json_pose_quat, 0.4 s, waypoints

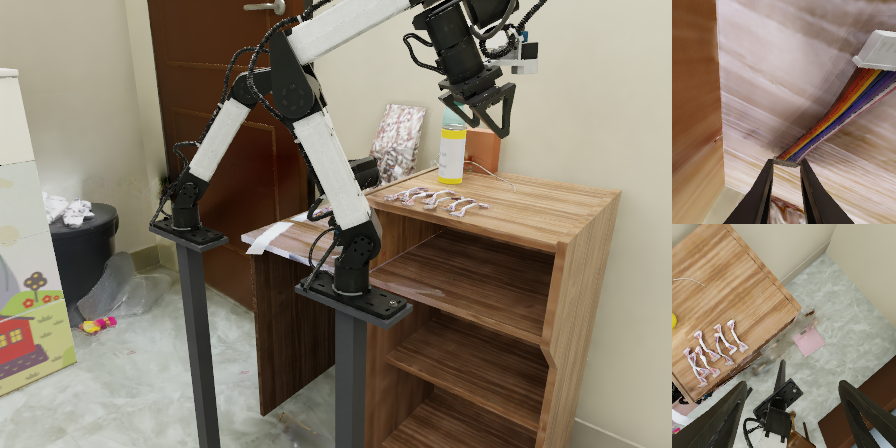R 135 -416 394, 37 -31 -88, -64 -77 0, 94. L 324 -22 22, 24 -16 -96, -37 90 -25, 27. Camera -644 -741 523, 73 59 -35, 63 -77 0
{"right": {"position": [0.135, -0.416, 0.394], "rotation": [0.087, 0.910, -0.330, 0.234], "gripper": 0.094}, "left": {"position": [0.324, -0.022, 0.022], "rotation": [0.103, -0.202, 0.968, -0.106], "gripper": 0.027}}

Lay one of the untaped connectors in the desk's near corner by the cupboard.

{"left": {"position": [0.328, -0.032, 0.020], "rotation": [0.111, -0.198, 0.966, -0.124], "gripper": 0.023}}
